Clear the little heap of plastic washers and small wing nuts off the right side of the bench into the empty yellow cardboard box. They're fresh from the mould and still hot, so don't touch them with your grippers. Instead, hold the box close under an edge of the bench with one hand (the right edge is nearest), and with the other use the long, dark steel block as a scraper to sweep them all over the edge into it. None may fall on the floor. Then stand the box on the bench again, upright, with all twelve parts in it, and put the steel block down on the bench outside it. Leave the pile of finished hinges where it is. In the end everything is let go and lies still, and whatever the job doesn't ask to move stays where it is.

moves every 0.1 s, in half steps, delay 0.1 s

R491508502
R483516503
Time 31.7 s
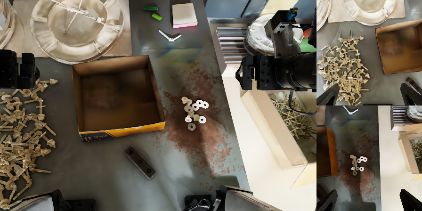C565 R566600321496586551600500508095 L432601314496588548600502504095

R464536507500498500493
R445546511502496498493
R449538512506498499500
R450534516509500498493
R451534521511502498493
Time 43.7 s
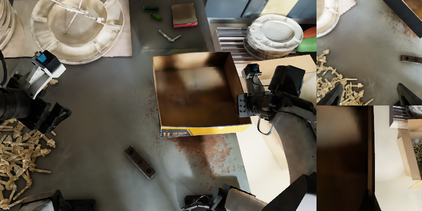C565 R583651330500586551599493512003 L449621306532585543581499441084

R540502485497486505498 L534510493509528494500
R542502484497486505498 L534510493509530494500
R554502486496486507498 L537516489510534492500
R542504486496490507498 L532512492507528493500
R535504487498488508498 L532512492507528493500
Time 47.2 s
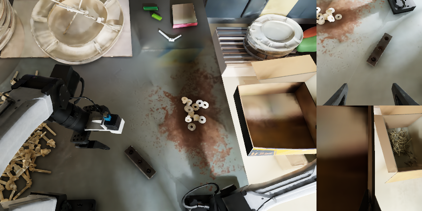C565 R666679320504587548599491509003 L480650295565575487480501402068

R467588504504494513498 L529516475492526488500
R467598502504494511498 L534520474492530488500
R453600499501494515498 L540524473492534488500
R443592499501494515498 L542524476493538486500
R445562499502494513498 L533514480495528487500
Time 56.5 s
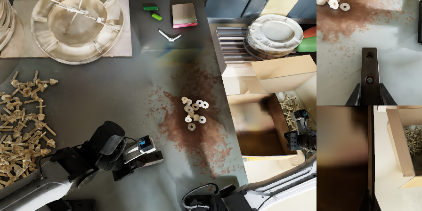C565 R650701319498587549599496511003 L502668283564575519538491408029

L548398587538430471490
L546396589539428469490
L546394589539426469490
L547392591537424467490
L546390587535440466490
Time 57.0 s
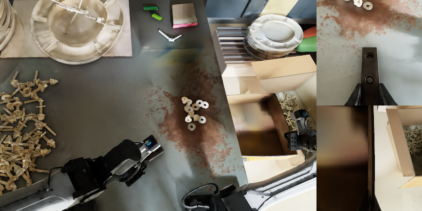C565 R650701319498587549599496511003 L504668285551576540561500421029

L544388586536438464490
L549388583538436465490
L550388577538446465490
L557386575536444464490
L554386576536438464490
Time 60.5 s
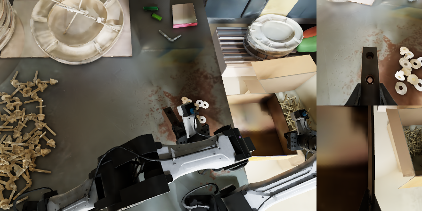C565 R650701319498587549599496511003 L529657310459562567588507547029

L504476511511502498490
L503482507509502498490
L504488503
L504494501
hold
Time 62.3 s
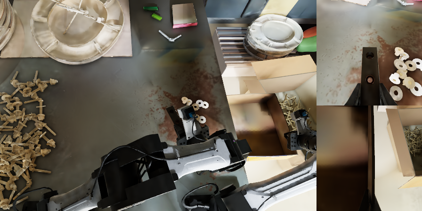C565 R650701319498587549599496511003 L532664312464559572589499546029

L512584492482504500500
L515574495481506502500
L524566501483512505500
L534562505485516505500
L547560511487522505500
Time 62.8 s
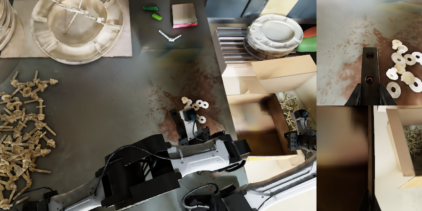C565 R650701319498587549599496511003 L535669313467562572591498542029

L560556516487524502500
L570552518490526500500
L576550517490528500500
L578550516490530500500
L579550514490532498500
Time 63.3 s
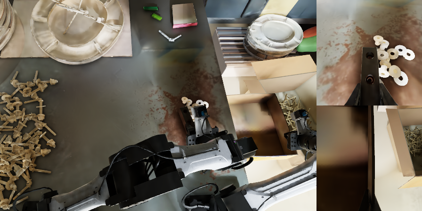C565 R650701319498587549599496511003 L544670316477562575595500530029

L584548511490532498500
L588548509491532496500
L595546507491534494500
L595546505491534492500
L598546501491534492500
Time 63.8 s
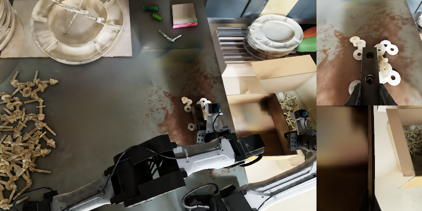C565 R650701319498587549599496511003 L554670319487562577599503514029

L602546500492534490500
L607546495492536488500
L608544489492538488500
L609544485492538488490
L613544484491540486490
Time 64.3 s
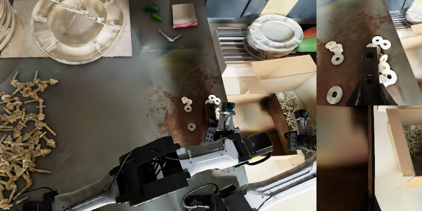C565 R650701319498587549599496511003 L564670320498562578600505499029

L614540482491538486490
L612538482491538484490
L610534481493538484490
L608530481495536483490
L607518483496534479490
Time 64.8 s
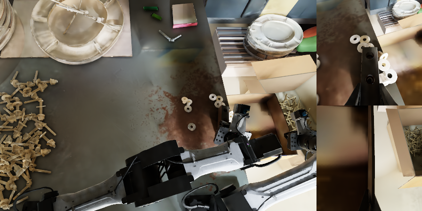C565 R650701319498587549599496511003 L575671318509563577598506483029

L607512485496532477490
L605500486499530473490
L604492490502528472490
L595474494506524469490
L589460502509520467490
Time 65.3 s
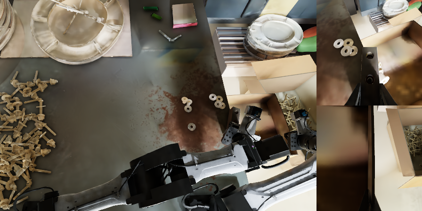C565 R650701319498587549599496511003 L583669317518562576596507472029

L576438507513518466490
L567414511516514462490
L554394515518512461490
L539374520522510460490
L513370527520510459490
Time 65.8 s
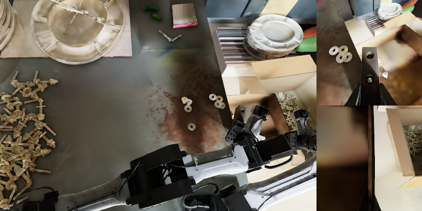C565 R650701319498587549599496511003 L586667317522559578594508467029

L498368532519508455490
L482384541515508456490
L474402550513506456490
L478422547511508457490
L482434539508510459490
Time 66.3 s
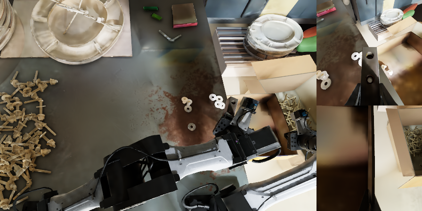C565 R650701319498587549599496511003 L572657321522555580594509468029

L487438532506514458490
L497436526504518458490
L496432528506518458490
L493430533507518456490
L493432533509518457490
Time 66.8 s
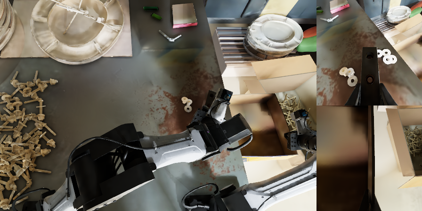C565 R650701319498587549599496511003 L554658326519557580595510470029

L489440533508518461490
L490446531507518465490
L488452528506518469490
L514452523507518467490
L516454524509518467490
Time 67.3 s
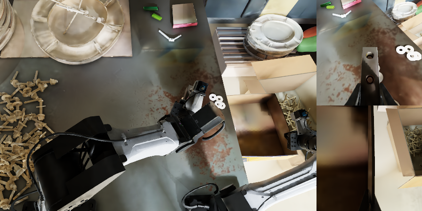C565 R650701319498587549599496511003 L537658330517560578595512471029

L522456523509518467490
L516458520506518469490
L520456524509516467490
L528454524509516467490
L535458519511518467490
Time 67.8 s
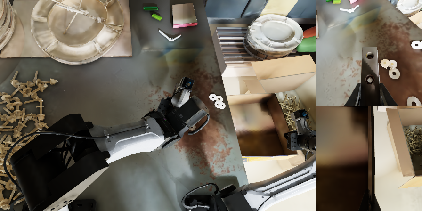C565 R650701319498587549599496511003 L527659332514563577595513471029

L544460517510518469490
L546462515510518469490
L549460518510516469490
L546462517508516469490
L544462517508516469490
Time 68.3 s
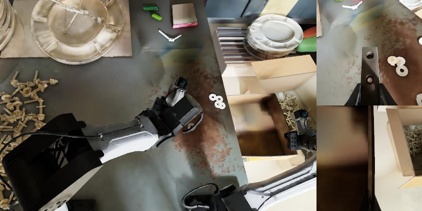C565 R650701319498587549599496511003 L523660332513564576594515471029

L544464515508516469490
L548464516510516469490
L554464515510516469490
L558462516511516467490
L560460516511516467490
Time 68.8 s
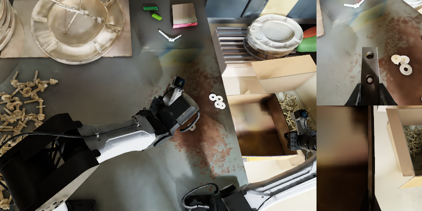C565 R650701319498587549599496511003 L521660332512565575594516471029

L560460516511516467490
L558460516511514467490
L554458517512512470490
L547460518512508472490
L539460518513506474490
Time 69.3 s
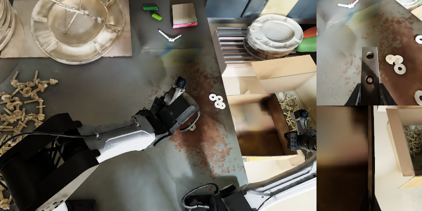C565 R650701319498587549599496511003 L524660332518565573593512466029

L533464519513502478490
L525466517512500482490
L519472516511500486490
L514478513508500489490
L510484510506500491490
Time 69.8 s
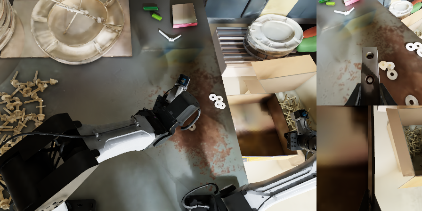C565 R650701319498587549599496511003 L528657333525561575593505465029

L505490505
L502494502
hold
hold
hold
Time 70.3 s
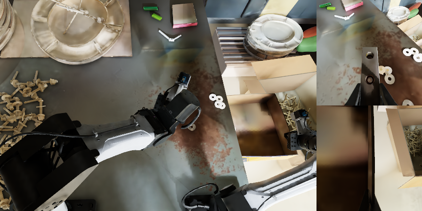C565 R650701319498587549599496511003 L529655334527559577594503465029

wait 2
L496506501500490502490
L493510503499482504490
L488516508499466506490
L481522515498452508490
L480530516498444510490
L473544513495440513490
L462556509492438519490
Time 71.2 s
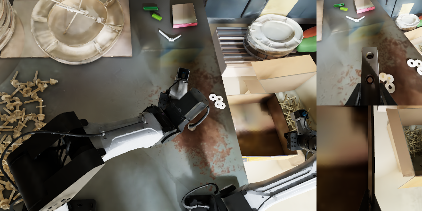C565 R650701319498587549599496511003 L529653337514557581599499484029

L452560505493436525490
L451570500493440527490
L450582496492444529490
L453596489492458529490
L456604485492472531490
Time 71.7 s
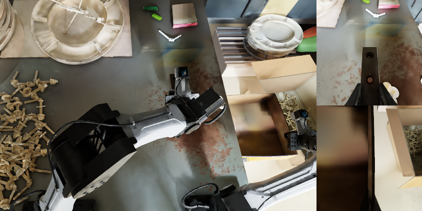C565 R650701319498587549599496511003 L529659341490560579599497515029

L460606474485484532505
L470602467482494531500
L480584467482500529507
L490570469482504527500
L497558475485506525500
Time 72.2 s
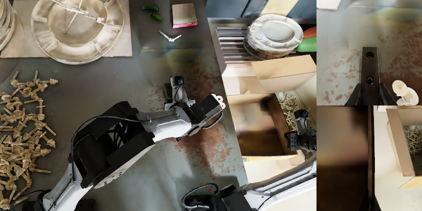C565 R650701319498587549599496511003 L528671340484564575598500521029

L500558478487508526500
L509560477486512528500
L515560478486516528500
L522560480486518528500
L526560481487520526500
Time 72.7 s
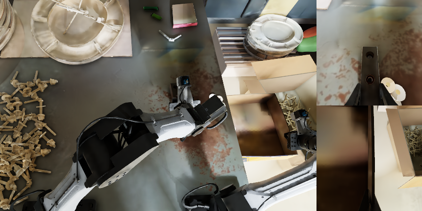C565 R650701319498587549599496511003 L533671340488564576599499516029

L530560482487520526500
L532560482487520526500
L535562480487522526500
L537562479489522526500
L537564477489524524500
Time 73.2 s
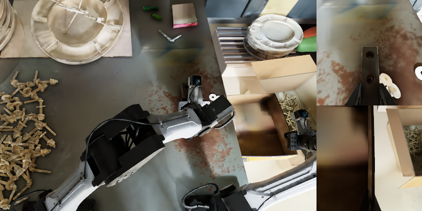C565 R650701319498587549599496511003 L543671341497565576600500504029

L540564475489524524500
L540564475489524524500
L542566474489524524500
L542568472489524524500
L542568472489524524500
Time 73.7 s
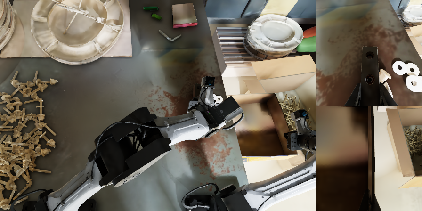C565 R650701319498587549599496511003 L553671341507564576600500491029

L543570470489524524500
L543570468489524522500
L542570465489524522500
L542572464489524522500
L542572462489524522490
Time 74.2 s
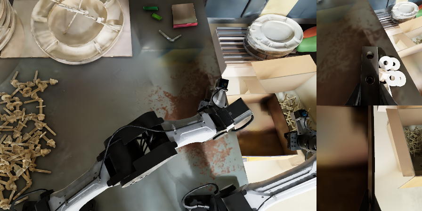C565 R650701319498587549599496511003 L564671339516564575598500479029

L543574460489524522490
L543574460489524522490
L541574459489524522490
L536572460489522522490
L533568460492520521490
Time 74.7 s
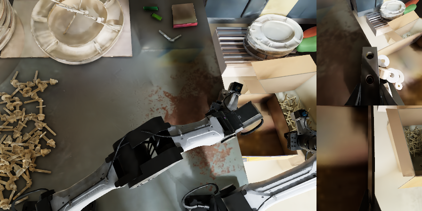C565 R650701319498587549599496511003 L575671336526564573594500466029

L530564463492518521490
L529558465494518519490
L529554467495518517490
L529548469496516518490
L532542472497516516490
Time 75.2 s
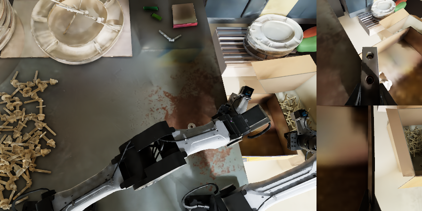C565 R650701319498587549599496511003 L583671333533563570590500457029

L534536474500514512490
L534514484505512507490
L531492496510508502490
L524472505512504500490
L514458511515502497490
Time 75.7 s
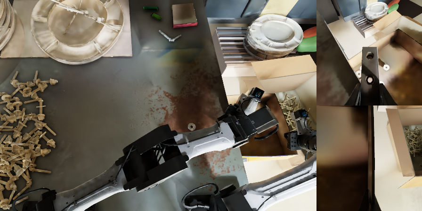C565 R650701319498587549599496511003 L589667331539561569587500451029

L503444515517500495490
L495422517520498494490
L466422507517494495490
L443420501515488495490
L421428496513482495490
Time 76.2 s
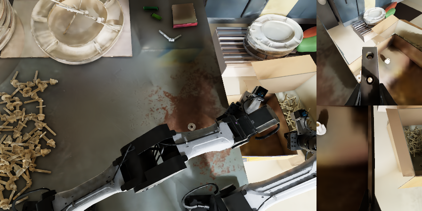C565 R650701319498587549599496511003 L588664331541558571586502449029

L415438497511478494490
L413456495509476496490
L435468499507478495490
L433480499505478497490
L425484495504478499490
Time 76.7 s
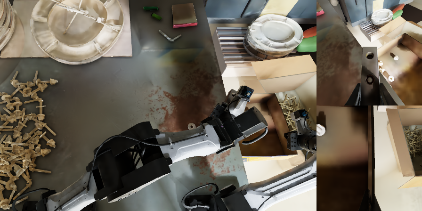C565 R650701319498587549599496511003 L573658328535556575589504455029

L408486490504476501490
L424482495504478501490
L425476497506476499490
L421478496506476499490
L402488489504474503490
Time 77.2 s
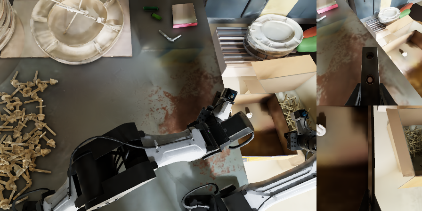C565 R650701319498587549599496511003 L560657325529557577593504463029

L418492492503476505490
L418494494503476505490
L410498490503476507490
L399504484502476509490
L414502491502478511490
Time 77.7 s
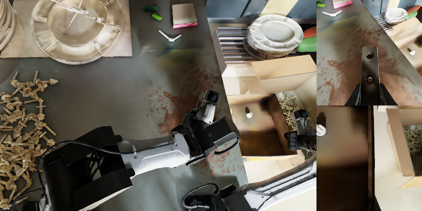C565 R650701319498587549599496511003 L547656321523558578596502471029

L425500495502478509490
L432502495502480509490
L428508492502482513490
L432510493501482515490
L440510496501484515490
